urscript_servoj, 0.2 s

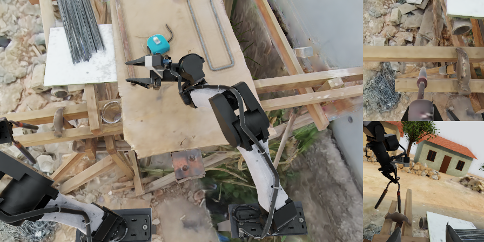R joints 28 141 89 75 -62 2, 427 167 199, -4 98 18, 95 -2 30, 44. L joints 57 108 77 -32 28 43, 307 563 112, 61 10 -78, 13 -99 -3, 17. Camera -22 23 872, 39 0 -92, -4 -100 -1
servoj([0.4874, 2.4642, 1.5491, 1.3028, -1.0837, 0.0397]) # right
rq_move(132) # right
servoj([0.9953, 1.8767, 1.3411, -0.5511, 0.4863, 0.7525]) # left
rq_move(208) # left

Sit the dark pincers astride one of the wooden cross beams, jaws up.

rq_move(130) # right
servoj([0.9842, 1.9546, 1.2731, -0.4492, 0.4887, 0.7458]) # left
rq_move(255) # left
